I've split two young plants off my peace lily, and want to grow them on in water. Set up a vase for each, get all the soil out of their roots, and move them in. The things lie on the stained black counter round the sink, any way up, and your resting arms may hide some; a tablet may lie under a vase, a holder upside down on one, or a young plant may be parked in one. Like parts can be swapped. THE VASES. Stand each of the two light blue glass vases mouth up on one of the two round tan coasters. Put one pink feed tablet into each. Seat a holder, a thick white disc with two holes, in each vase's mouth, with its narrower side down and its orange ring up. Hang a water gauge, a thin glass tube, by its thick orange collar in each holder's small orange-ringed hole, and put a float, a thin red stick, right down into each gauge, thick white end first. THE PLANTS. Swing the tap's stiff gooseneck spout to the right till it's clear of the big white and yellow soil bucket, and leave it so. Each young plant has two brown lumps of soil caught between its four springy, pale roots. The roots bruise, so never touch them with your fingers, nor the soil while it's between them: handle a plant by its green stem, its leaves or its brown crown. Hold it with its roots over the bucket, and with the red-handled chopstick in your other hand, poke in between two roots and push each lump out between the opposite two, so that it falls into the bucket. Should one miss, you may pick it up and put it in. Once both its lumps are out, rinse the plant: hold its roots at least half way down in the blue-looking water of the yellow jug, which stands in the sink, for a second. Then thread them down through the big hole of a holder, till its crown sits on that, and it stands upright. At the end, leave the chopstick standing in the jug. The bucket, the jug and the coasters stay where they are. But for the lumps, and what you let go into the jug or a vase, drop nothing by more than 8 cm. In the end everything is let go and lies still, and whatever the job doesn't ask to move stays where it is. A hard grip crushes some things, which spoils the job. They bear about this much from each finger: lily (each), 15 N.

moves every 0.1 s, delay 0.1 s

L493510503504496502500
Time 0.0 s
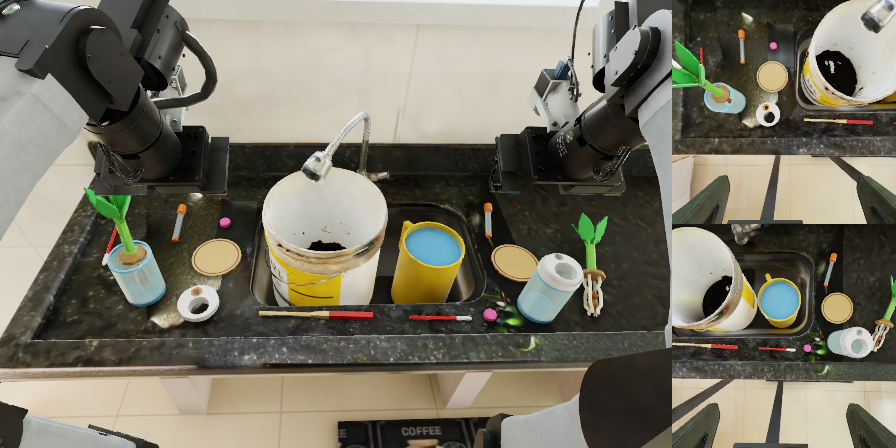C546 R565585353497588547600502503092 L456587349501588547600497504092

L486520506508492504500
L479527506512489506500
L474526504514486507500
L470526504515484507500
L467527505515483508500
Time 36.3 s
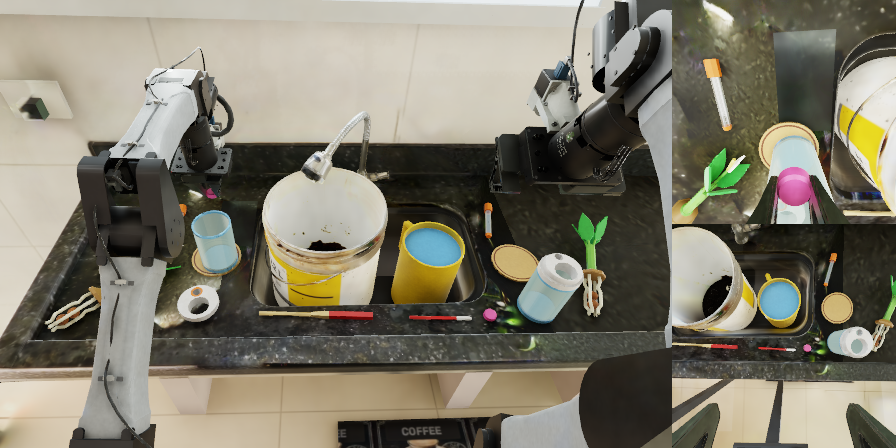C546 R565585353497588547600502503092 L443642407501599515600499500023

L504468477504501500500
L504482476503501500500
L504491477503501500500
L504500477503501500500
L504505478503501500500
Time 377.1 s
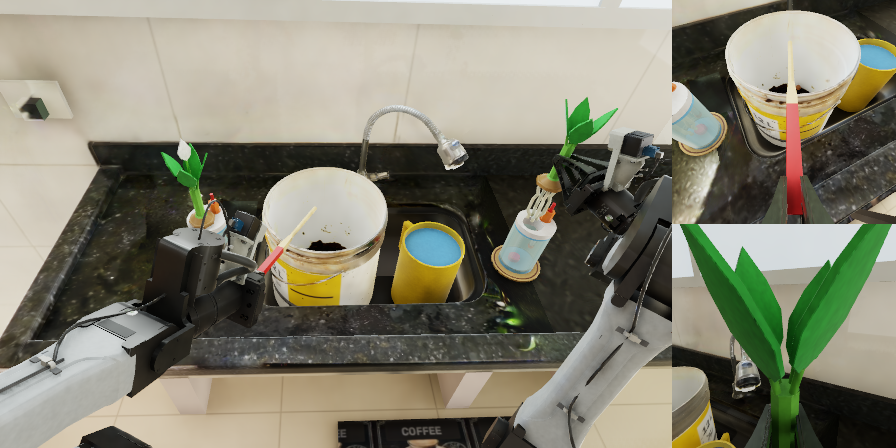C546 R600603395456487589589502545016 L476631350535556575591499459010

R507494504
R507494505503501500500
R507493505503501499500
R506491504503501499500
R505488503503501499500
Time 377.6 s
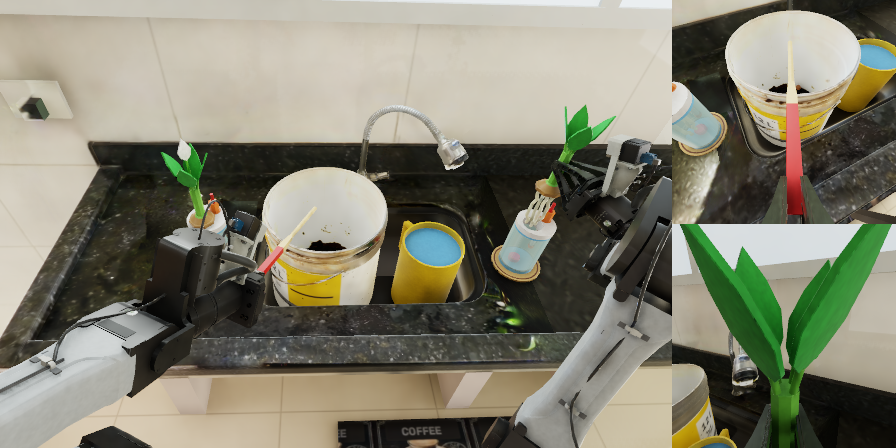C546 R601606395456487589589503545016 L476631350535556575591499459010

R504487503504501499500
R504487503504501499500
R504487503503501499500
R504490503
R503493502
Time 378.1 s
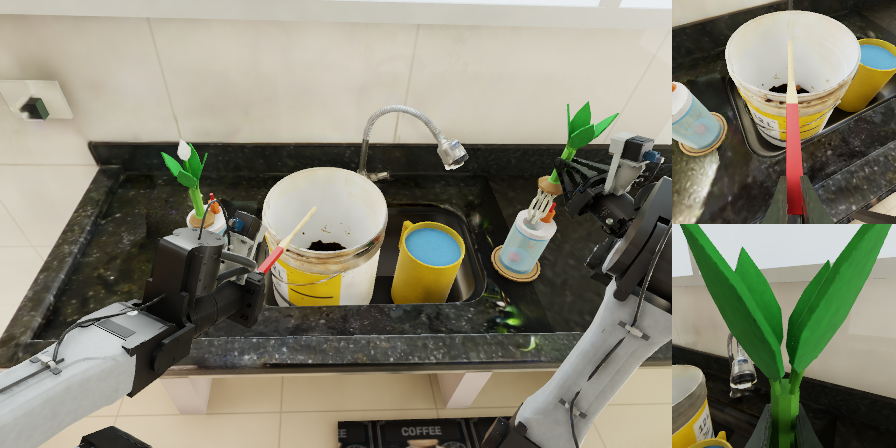C546 R602604396455486588589501545016 L476631350535556575591499459010

R502495501
R502497501
R501498500
R501498500
R501498500
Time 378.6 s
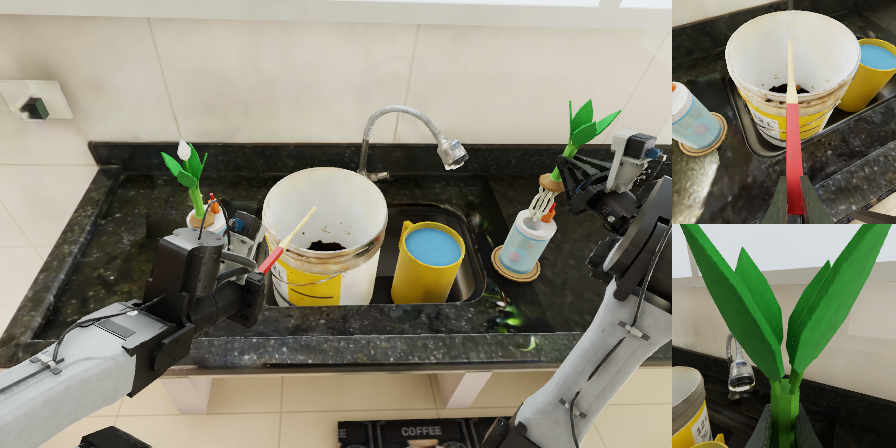C546 R602604396456486589589501545016 L476631350535556575591499459010

R500498500
R500498500
R500498500
R499498499
R499498500
R499498499
R499498500
R499505499
R498511499
R496518498
R495527499
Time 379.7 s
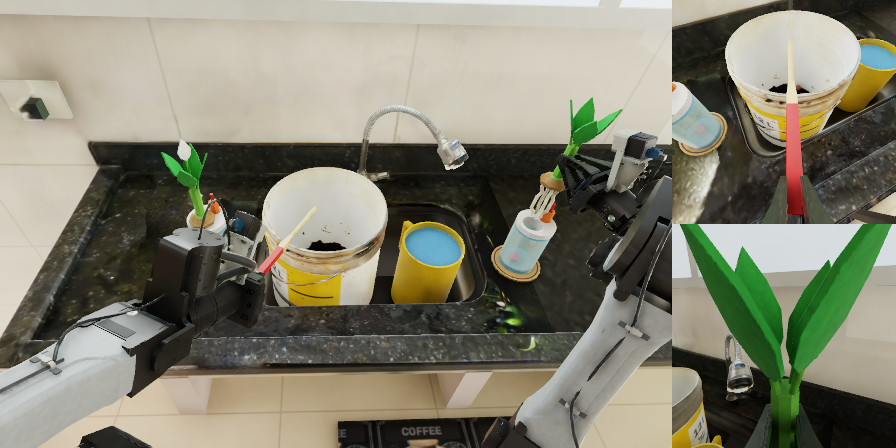C546 R602603396456484588590498544016 L476631350535556575591499459010

R493538499496500500500
R490544500496499499500
R489543499497499496500
R488542499498499495500
R489539499497499496500
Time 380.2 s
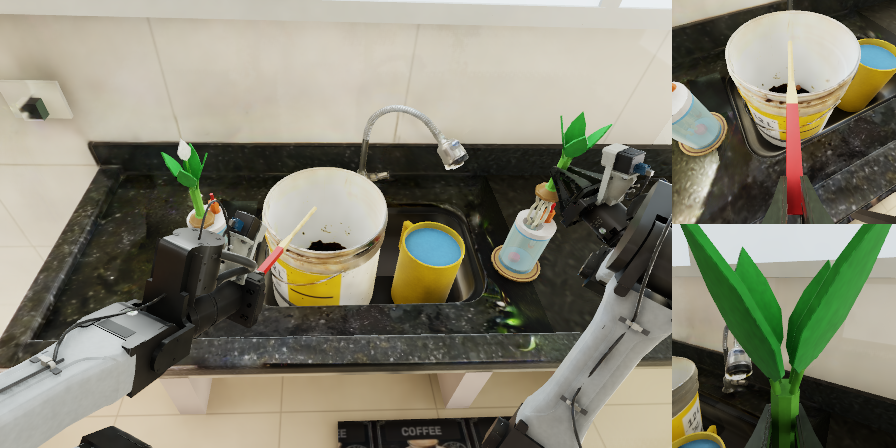C546 R602610395457485589590495543016 L476631350535556575591499459010

R489537500497499497500
R490536500497498499500
R492536501496498500500
R495534501495499502500
R496529500495499503500
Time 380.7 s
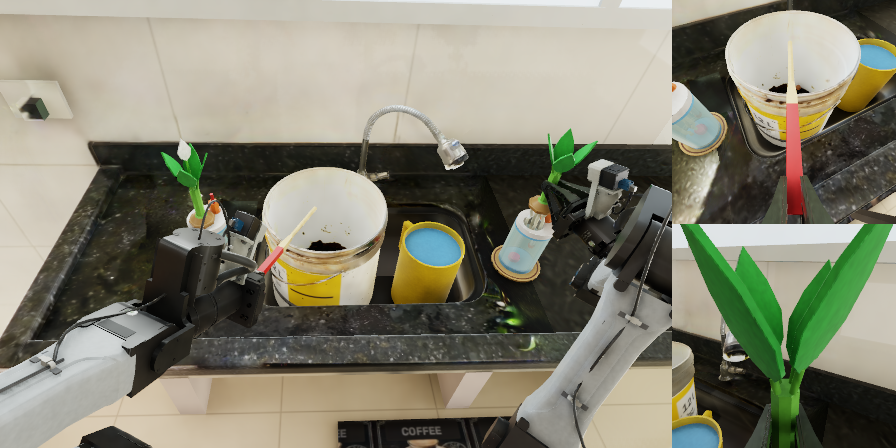C546 R601618395457488589590492542016 L476631350535556575591499459010

R498527500495499503500
R498523500496499503500
R498522500496499503500
R498521501496498504500
R499521502495498505500
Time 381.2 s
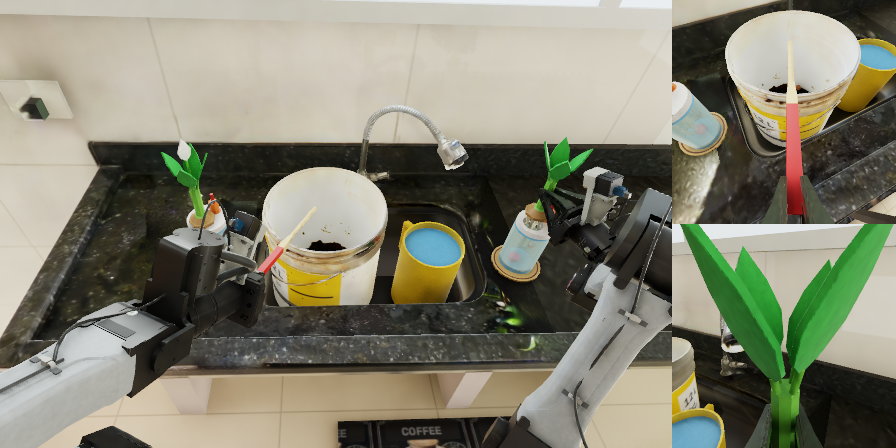C546 R602622396457489590590495543016 L476631350535556575591499459010

R499520502495498505500
R498516501496498504500
R498515500497498503500
R498514500497498503500
R498514500497498503500
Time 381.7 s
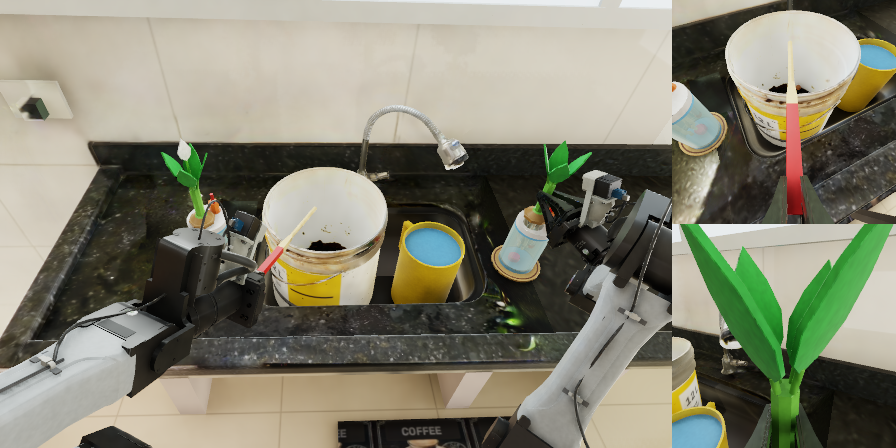C546 R602624396457490590590498543016 L476631350535556575591499459010

R497513500497498502500
R497513500498499502500
R497510499
R497507499
R497503499
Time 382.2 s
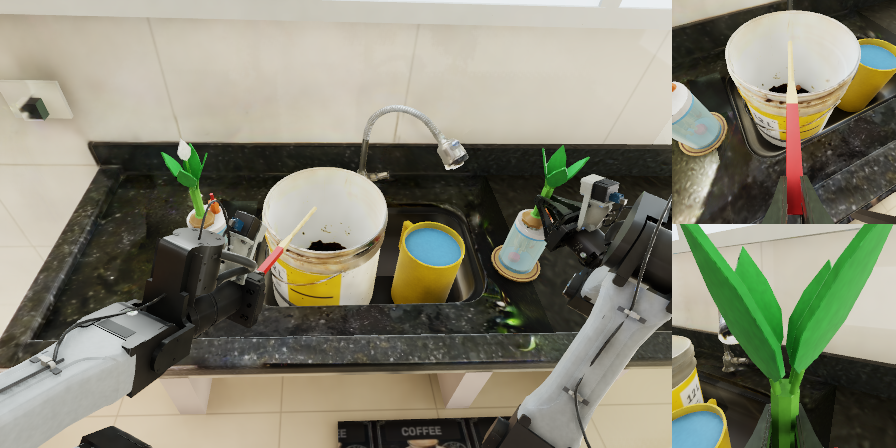C546 R602627396457490590590500543016 L476631350535556575591499459010

R497502499
R497502499
R497502499
R498502499
R498502499
R499502499
R499502499
R499502499
R499502499
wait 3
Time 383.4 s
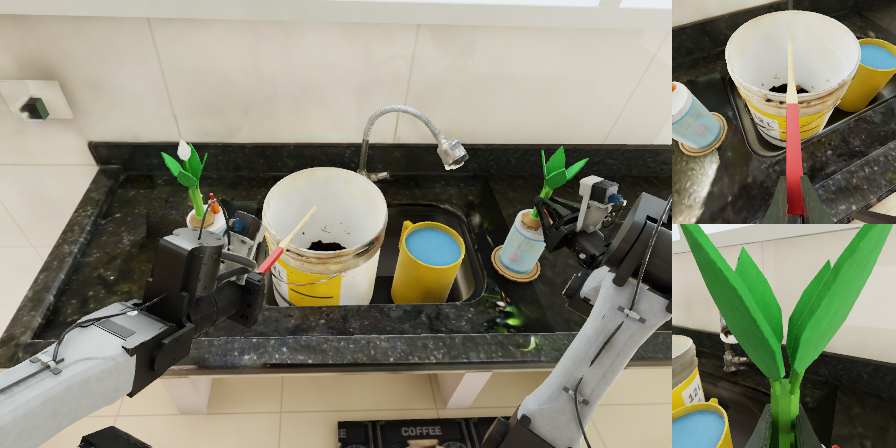C546 R602627396457490590590501543016 L476631350535556575591499459010

hold
hold
R500500500499500500514
R500500500499500500511
R501499501500500500505
R501497501
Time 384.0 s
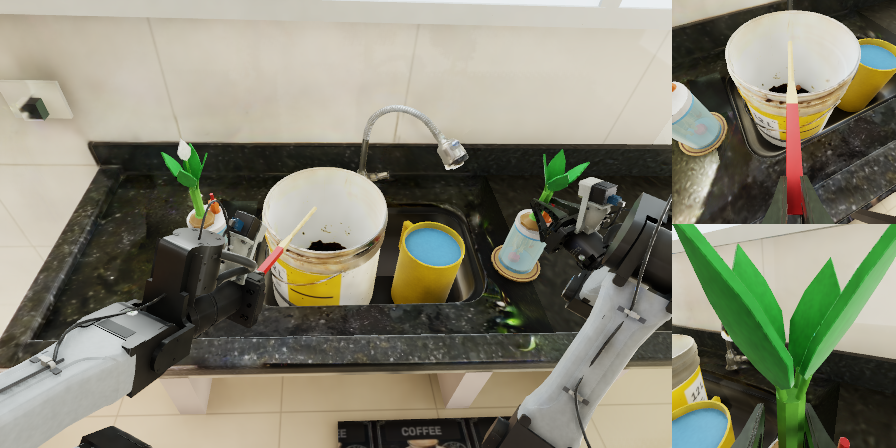C546 R602628396457491590590502544028 L476631350535556575591499459010

R501497501
R501497501
R501497501
R501497501
R501497501
R501497501
R501497501
R501497501
R501497501
R501497501
R501498501
R501498501
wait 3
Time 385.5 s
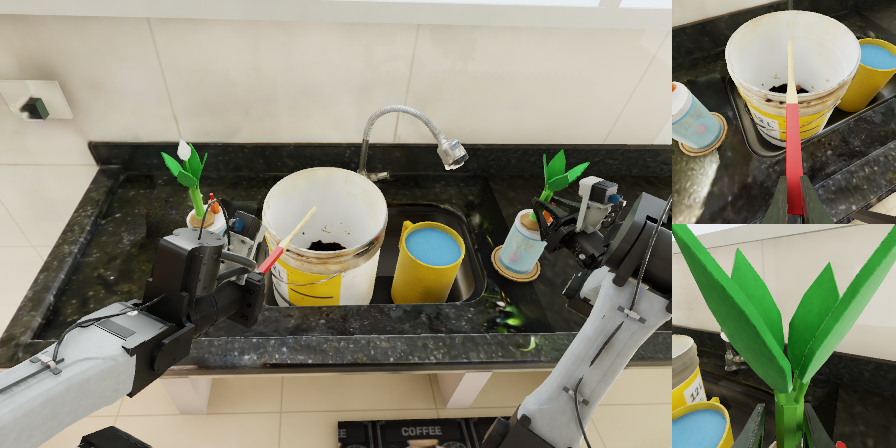C546 R602628396457491590590502544027 L476631350535556575591499459010

hold
R504498493497500498500 L510491507501505505491
R508496486494500496500 L520482513503509511491
R505492485496499495500 L520479514504509511491
R506481476497499490500 L522471519507511512491
R505484470492498491500 L523470520506512515491
R503485473496498490500 L520475517505510513491
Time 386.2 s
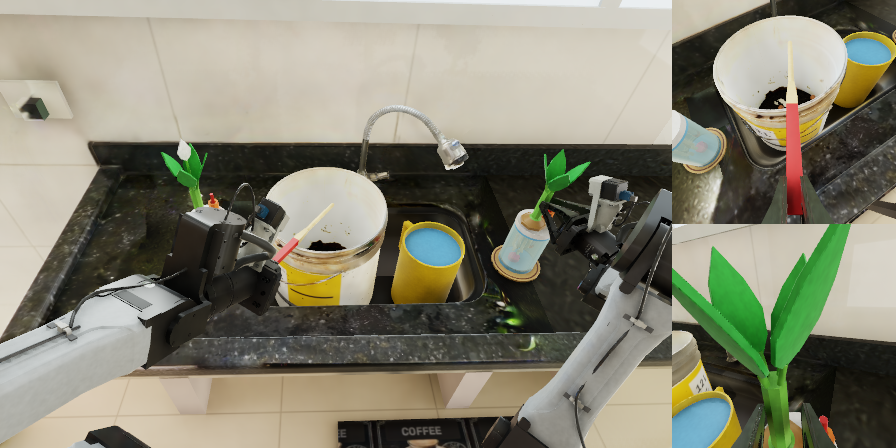C546 R606629393458503591590511541027 L482627353536559572586510449010

R504478471500496484500 L521472518507511514491
R504484468495496487500 L523472520506513516491
R504482475500496486500 L519477517506510512491
R505473488510495481500 L521475518507511513491
R499480496509495487500 L524476517506513516491
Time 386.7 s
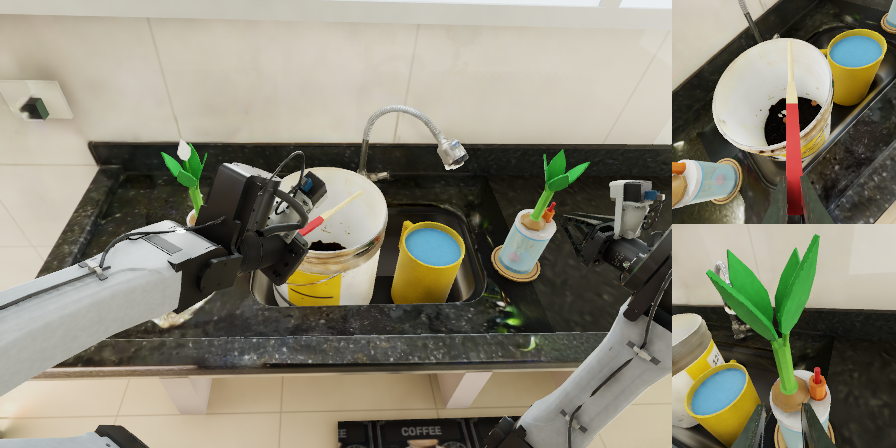C546 R609625382459518589591511539027 L490619359535562570574527438010

R496490497505496494500 L530472521507516519491
R496491496504497497500 L530471521508517519491
R496491496503497498500 L529474520508517520491
R497492497503498499500 L529477519508517520491
R498493497 L529479517508517520491
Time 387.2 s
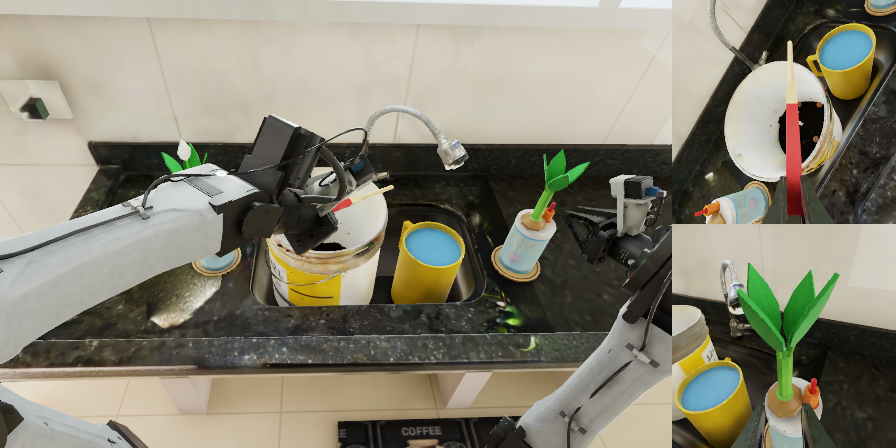C546 R609623382458516589590502543027 L501610365534567566552545427010

R499497498 L528481516508517520491
L527483516508517520491
R499502499 L527484516508517520491
R499502499 L527486514508518521491
R499503499 L527487513508518521491
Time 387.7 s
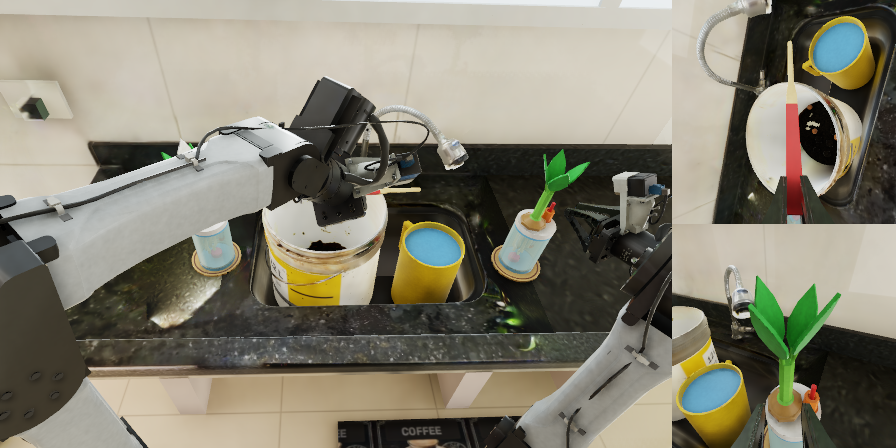C546 R609621382457515589590499544027 L512605370531571564521560423010

R499503499 L526489513508518521491
R499503499 L525491513508517520491
R500502500 L525493512507517520491
L524495511507517521491
L524496510507518521491
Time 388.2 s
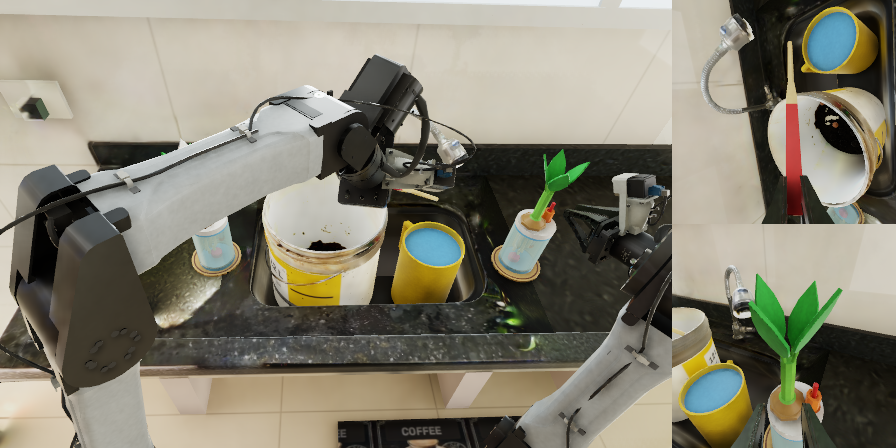C546 R609621381457515589590501544027 L521602374526574562487566426010

L523498510507518521491
L523500509507518521491
L522502508507517521491
L521505507507517521491
L520507506506517521491
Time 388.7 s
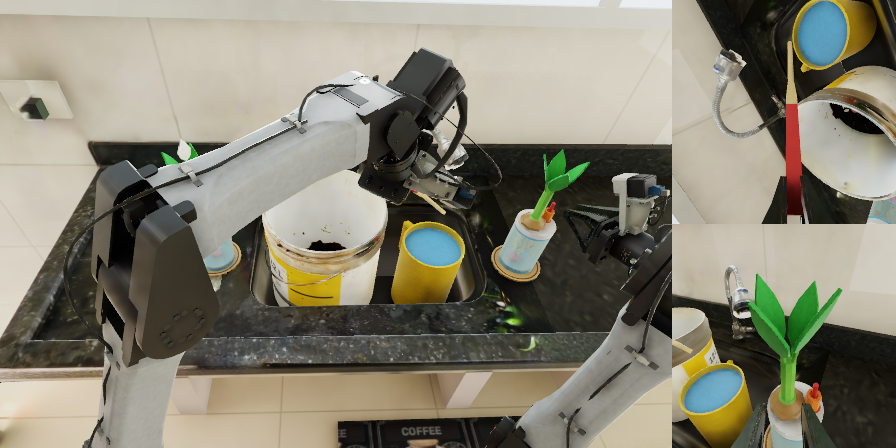C546 R609621381457515589590501544027 L529602376520576562454564438010

L518510505506517521491
L518511505506518521491
L517513503506518521491
L517515503506518522491
L517518503506517522491
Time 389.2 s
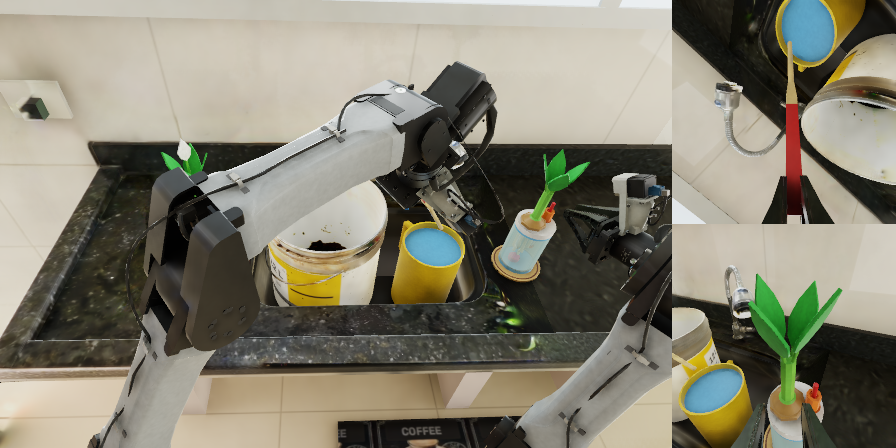C546 R609621381457515589590501544027 L536605377515576564428552455010

L517521503506517522491
L516530505505514519491
L516537509504511514491
L513539509503508511491
L508549507500505510491
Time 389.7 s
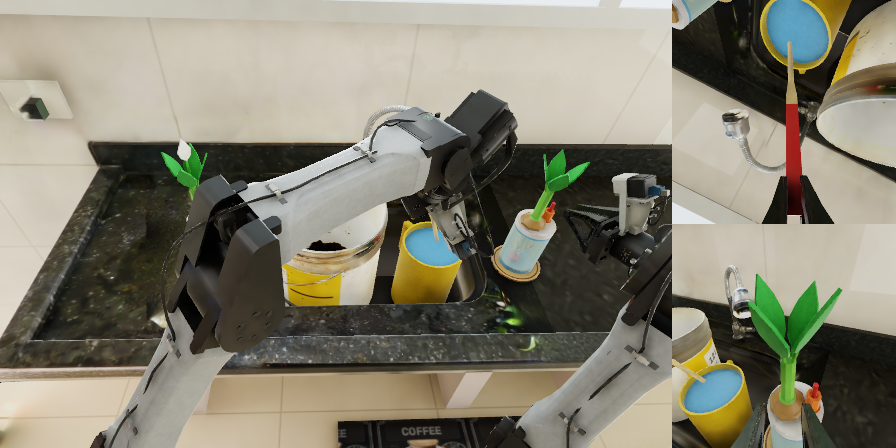C546 R609622381457515589590501543027 L542613379512573567412539473010

L508554508499503508491
L507554508498502506491
L507556508498501505491
L507557508498500504491
L506555507498500504491
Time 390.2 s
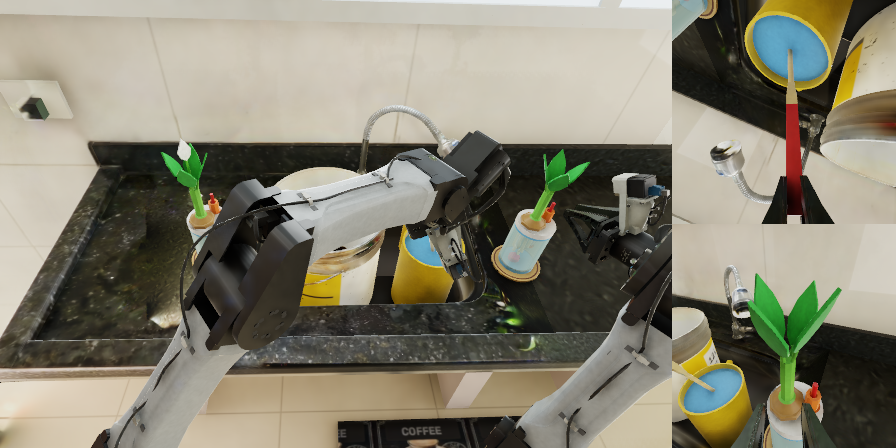C546 R609622381457515589590501543027 L546629383511573568409536477010

L505553506497500504491
L504547505498500504491
L504540505498500503491
L502536504498500503491
L501529503498500503491
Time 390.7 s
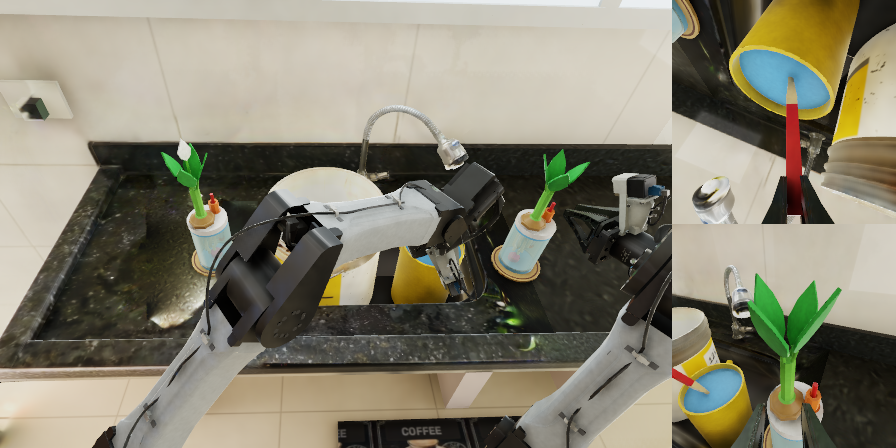C546 R609622381457515589590501543027 L549643385510573567409534477010

L501525503
L501523503
L502522504
L503521505
L503520505
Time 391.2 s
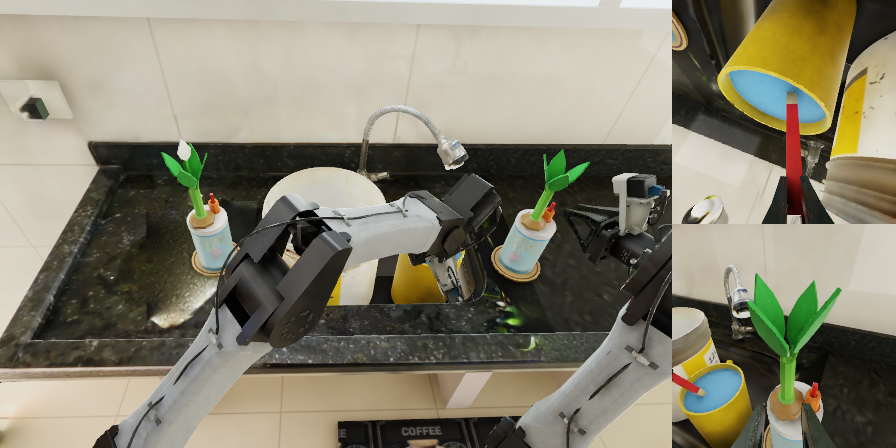C546 R609622381457515589590501543027 L549648386509574566408532477010

L503518506
L504514506
L504509506
L503506506
L503505506
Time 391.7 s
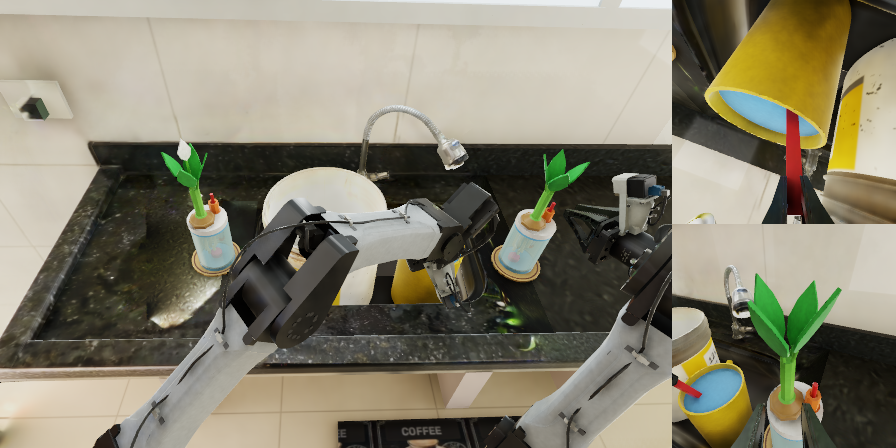C546 R609622381457515589590501543027 L549653386508575565408531476010

L503505506
L503505506
L503505505
L501505504
L500503503
L500501503
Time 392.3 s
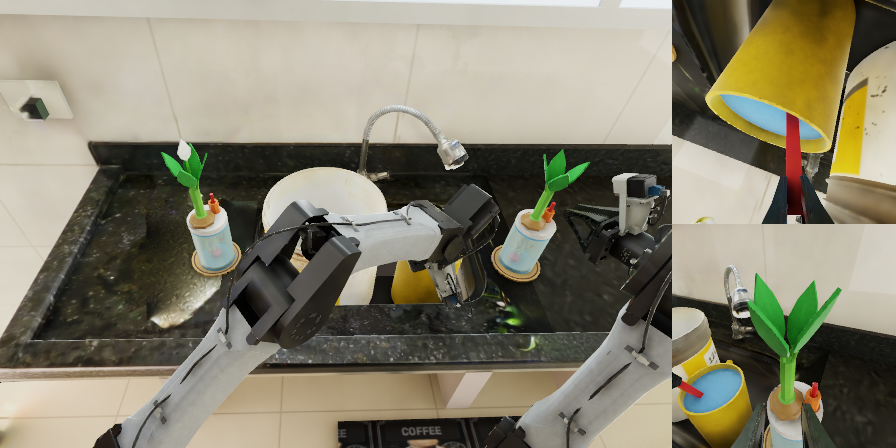C546 R609622381457515589590501543027 L550654387509575566408531477010

L500499502
hold
hold
hold
L500500500500500499519
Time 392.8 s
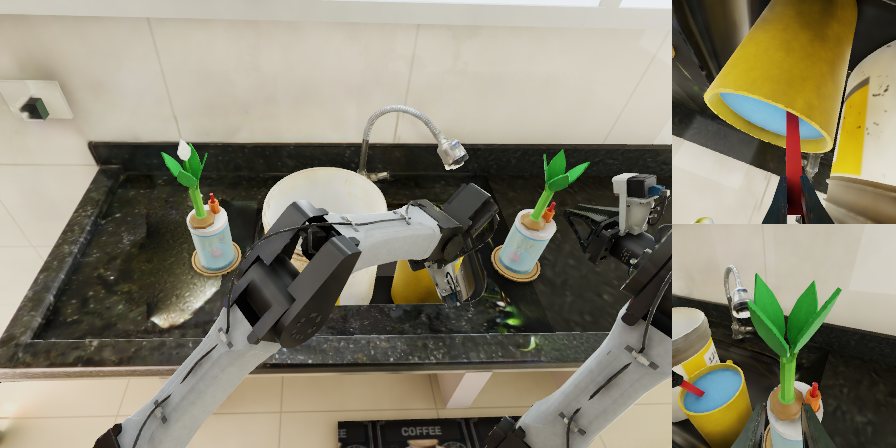C546 R609622381457515589590501543027 L550654387509575566408531476010

L500500500500500500519
L499501499500500500514
L499501499
L499501498
L499501499
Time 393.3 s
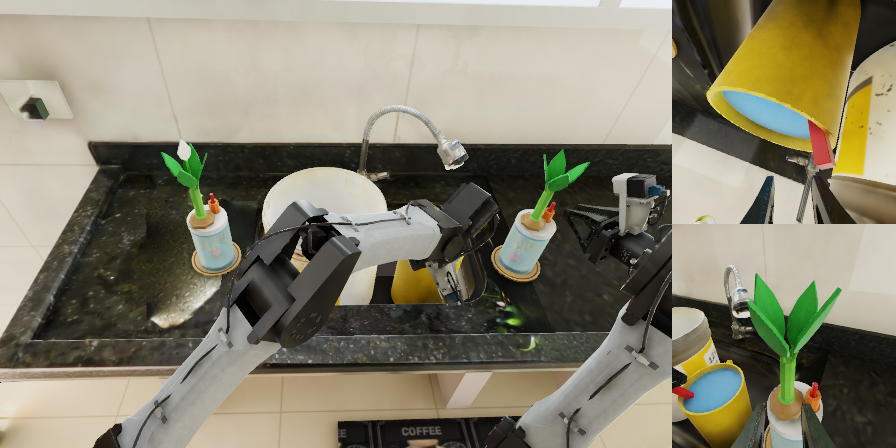C546 R609622381457515589590501543027 L551654388509574566408532477028

L499501499
L499502499
L499502499
L499501499
L499501499
L498502499
L499501499
L499500499
hold
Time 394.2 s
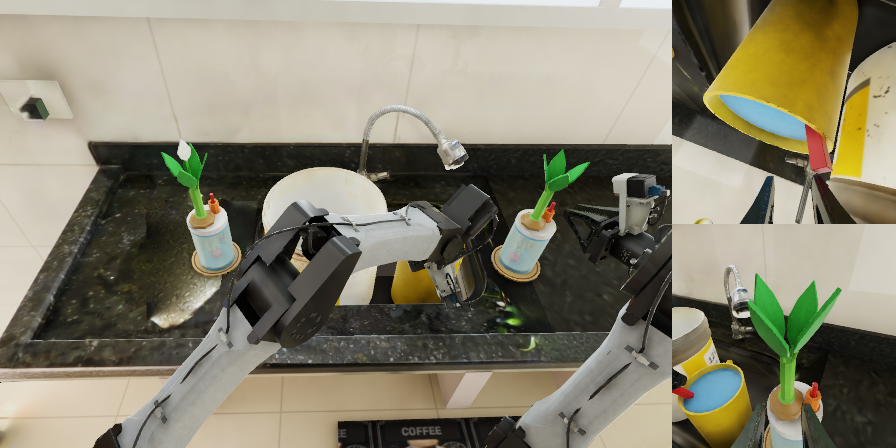C546 R609622381457515589590501543027 L550654387509574566408532476028

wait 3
L500498500
L500483495
L501469491
L501454488
L505436491503500496500
L510423493506500493500
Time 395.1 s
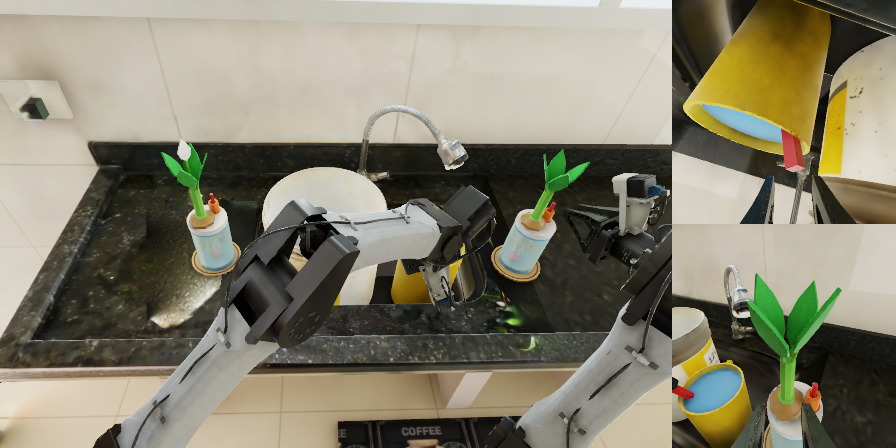C546 R609622381457515589590501543027 L546654384504578562406524475028

L512419492507500492500
L511438494506500492500
L509458497505499493500
L507474498503499495500
L506479498503499496500
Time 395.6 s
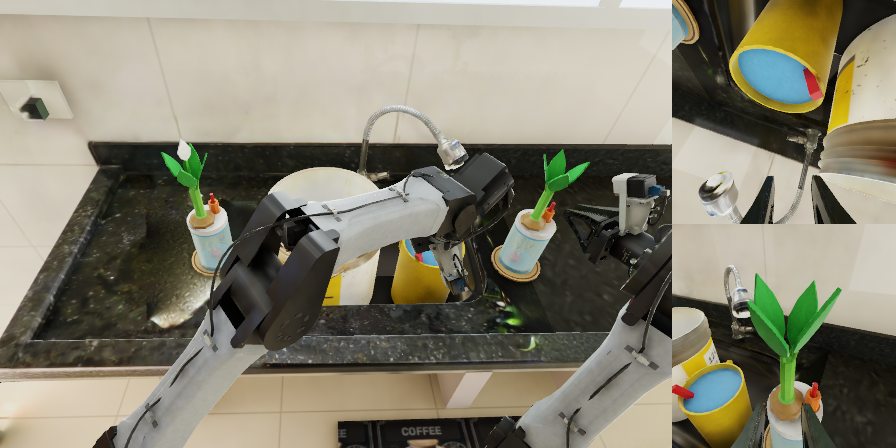C546 R609622381457515589590501543027 L548637382507576564407528476028

L507479499503499496500
L507479499503500496500
L506482499503500497500
L503488498
L501490499
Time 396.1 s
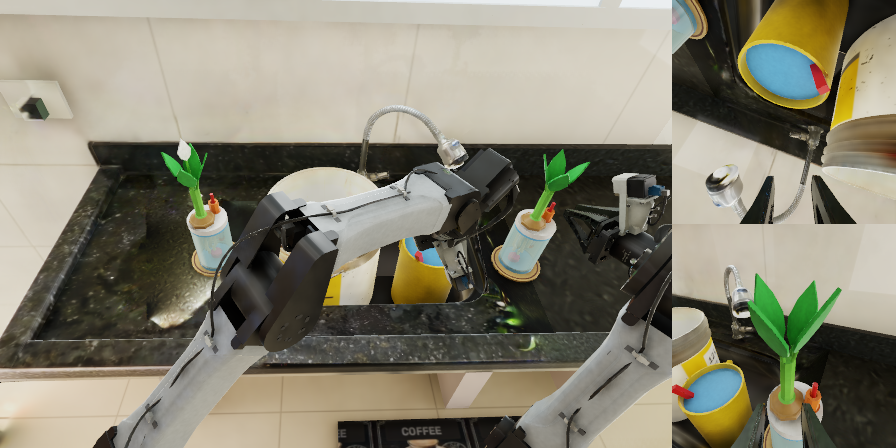C546 R609622381457515589590501543027 L549635382508575565408530476028

L500492500
L500494501
hold
hold
L499502500
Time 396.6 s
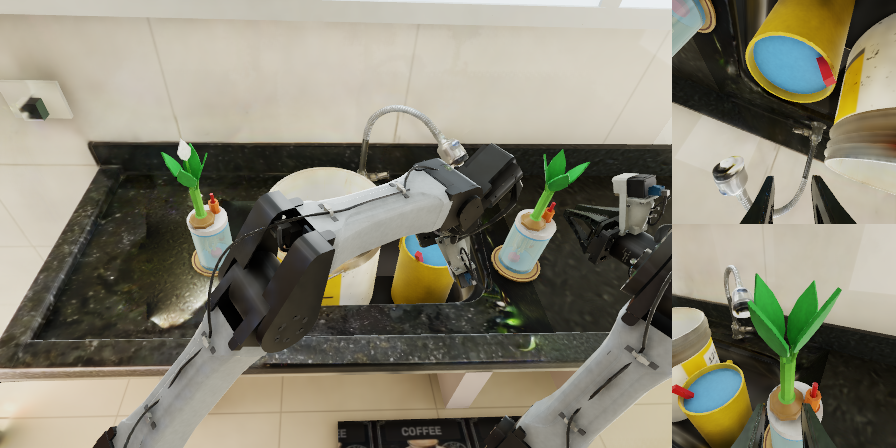C546 R609622381457515589590501543027 L550632382509574567408532477028

L499502500
L499502500
L499502500
L499502500
L499502500
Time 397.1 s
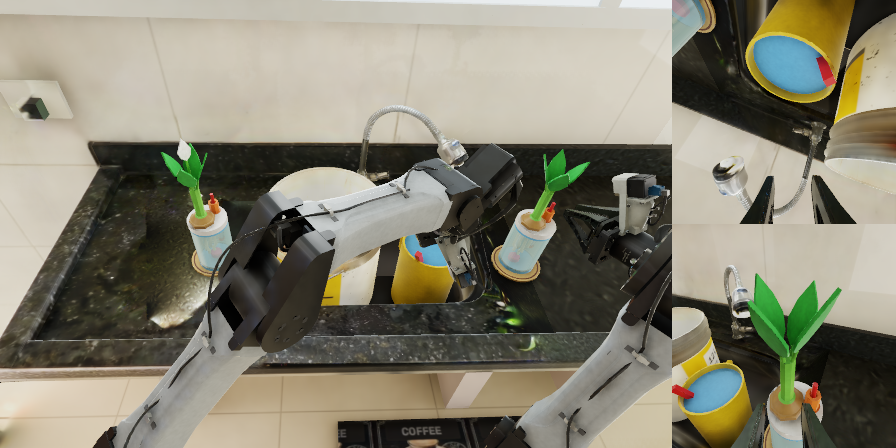C546 R609622381457515589590501543027 L550632382509574567408532477028

L499502500
L499502500
L499502500
L500502500
L500502499
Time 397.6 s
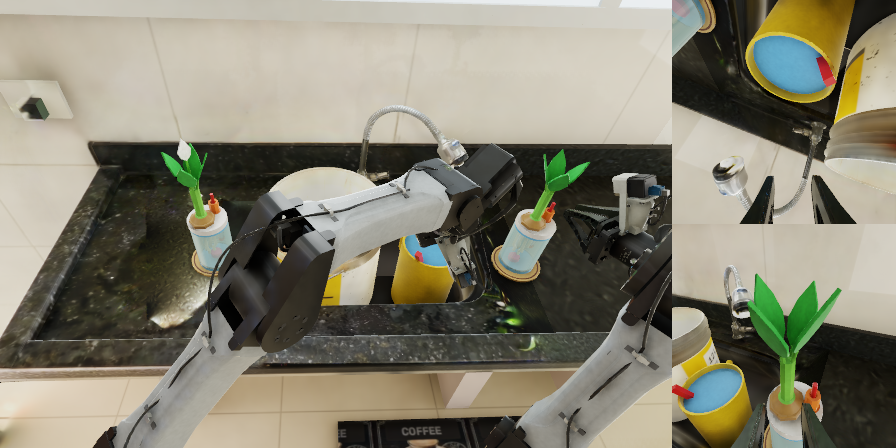C546 R609622381457515589590501543027 L550632382509574567408532477028

L500502499
L500502500
hold
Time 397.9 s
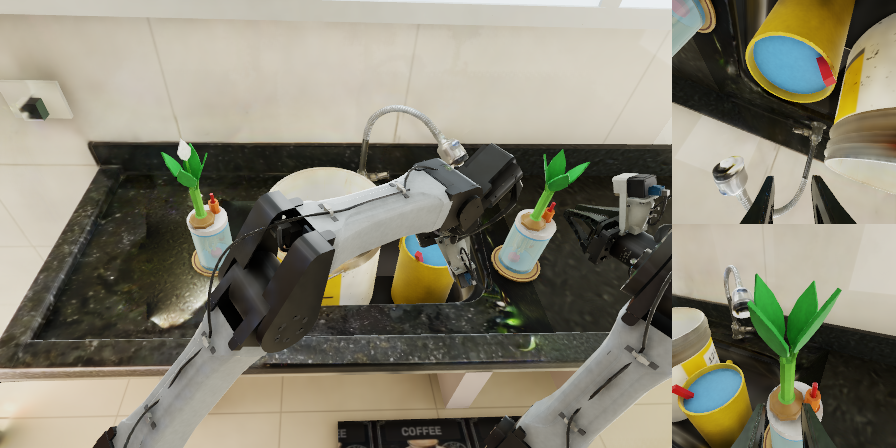C546 R609622381457515589590501543027 L550632382509574567408532477028

done
